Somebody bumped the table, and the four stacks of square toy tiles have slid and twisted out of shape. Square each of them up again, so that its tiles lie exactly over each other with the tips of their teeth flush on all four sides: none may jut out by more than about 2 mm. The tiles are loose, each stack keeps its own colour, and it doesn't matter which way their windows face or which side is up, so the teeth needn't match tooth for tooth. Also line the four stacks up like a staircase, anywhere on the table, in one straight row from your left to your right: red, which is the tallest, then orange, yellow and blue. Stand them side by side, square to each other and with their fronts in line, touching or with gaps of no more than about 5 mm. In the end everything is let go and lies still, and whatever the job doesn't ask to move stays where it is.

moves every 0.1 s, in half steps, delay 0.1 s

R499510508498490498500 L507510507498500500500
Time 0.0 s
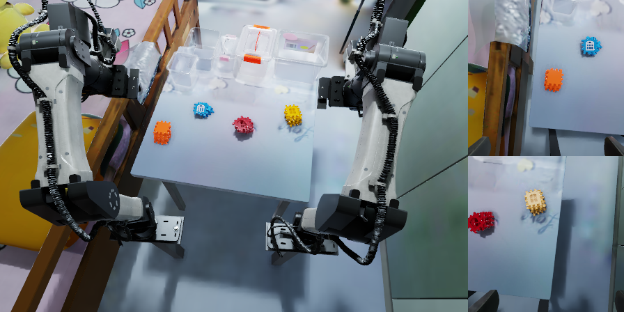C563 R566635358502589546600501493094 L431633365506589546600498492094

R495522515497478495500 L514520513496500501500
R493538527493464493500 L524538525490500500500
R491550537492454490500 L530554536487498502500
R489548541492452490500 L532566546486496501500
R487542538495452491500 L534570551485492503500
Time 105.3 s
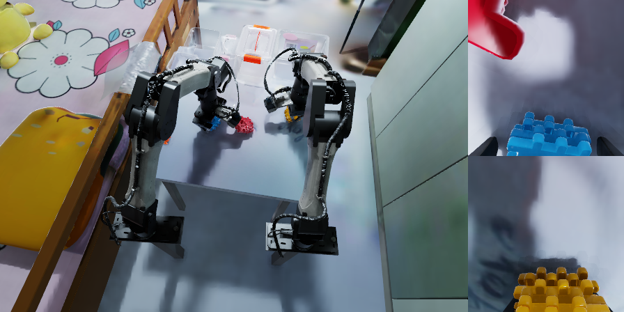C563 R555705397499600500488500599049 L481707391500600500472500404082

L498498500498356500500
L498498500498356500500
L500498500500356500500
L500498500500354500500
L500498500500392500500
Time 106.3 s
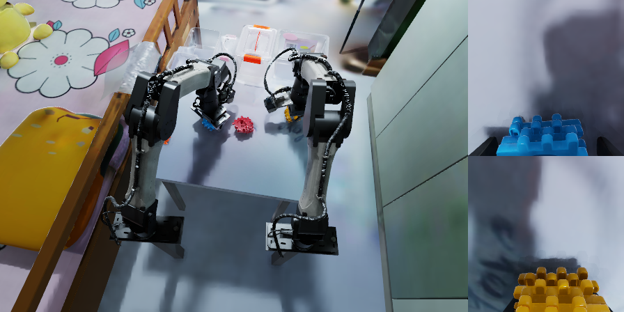C563 R555705397499600500488500599049 L481707390500600499574499433082

hold
hold
hold
L500498502500490502480
L500498502500480502480
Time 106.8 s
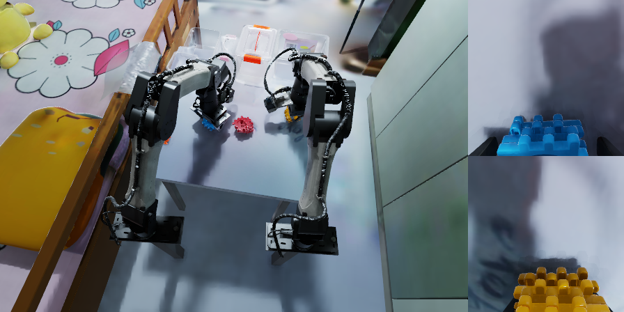C563 R555705397499600500488500599049 L481707390500600499577499436068

L500498502500482502490
L499498504502488502500
L499498504502496502485
L499498506502500500485
L499498506502500500492
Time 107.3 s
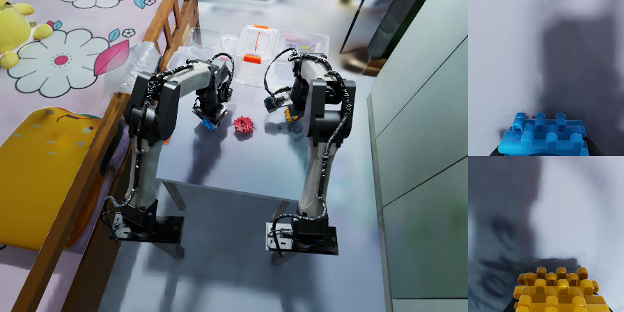C563 R555705397499600500488500599049 L481707390500600498581499441050

L499500506
L501498504502502500489
L501498504502502500489
L499498504502502500490
L499498506502500500491
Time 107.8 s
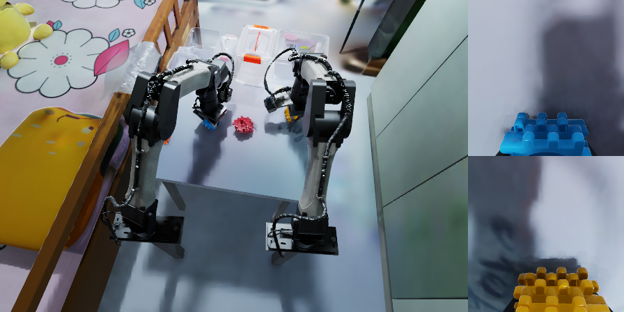C563 R555705397499600500488500599049 L481707390500600498581499441049

L499496504502500500491
L501494504
L500488502
L500482502
L498484498
L497488495
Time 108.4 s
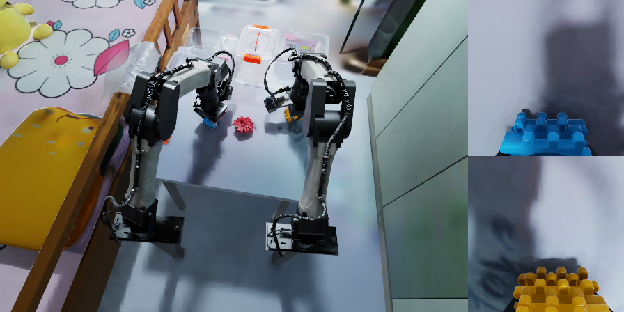C563 R555705397499600500488500599049 L481706391500600500581499441049

L495494495
L497494495
L497494495
L498494498
L498494498
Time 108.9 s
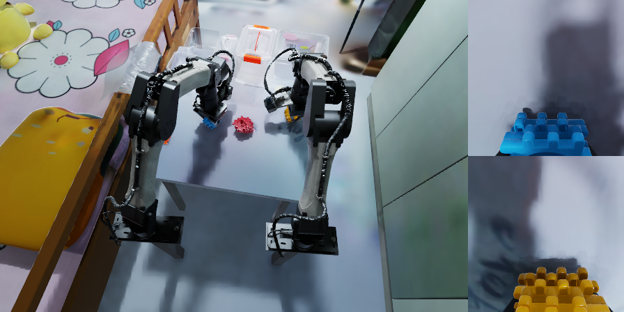C563 R555705397499600500488500599049 L481706390500600499581499441049

L498494500
L500494500
L500494500
L502494500
L500494500
L500494500
L500494502
L500494500
L500496500
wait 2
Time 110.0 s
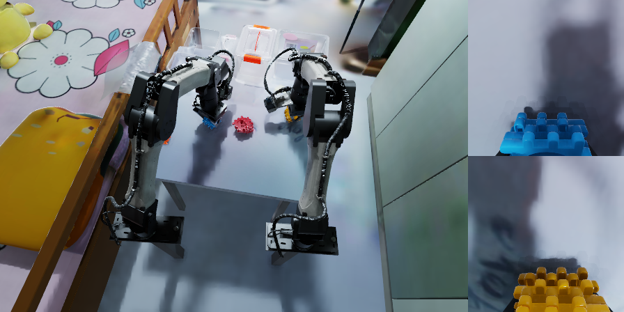C563 R555705397499600500488500599049 L481705390500600499581499441049

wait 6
L500494498
L500484498500504502490
L500468498500512502490
L500452502500520500490
L503426505502532498490
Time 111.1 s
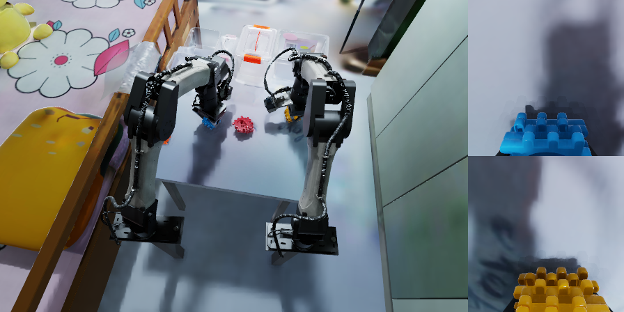C563 R555705397499600500488500599049 L481702389499600497579499438049

L505408505504542499490
L524414482502550498490
L538426460500556500490
L554456438498560502490
L565478432497560504490
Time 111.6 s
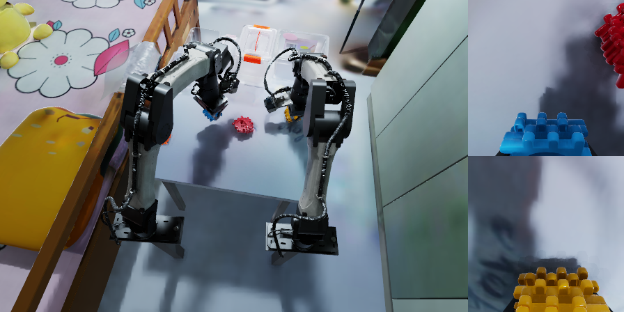C563 R555705397499600500488500599049 L485689386500600500561499421049

L545490453498544502490
L539500450497542504490
L540506444497544504490
L530506455497534504490
L543502451500540502490
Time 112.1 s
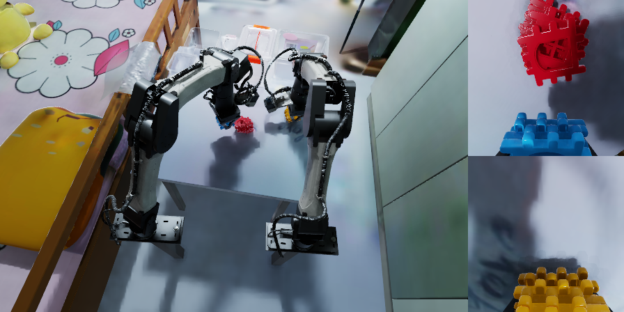C563 R555705397499600500488500599049 L497688375500600499536499407049

L549500450500544500490
L535500462500536500490
L545502455500540500490
L547504451500542500490
L535506462500534500490
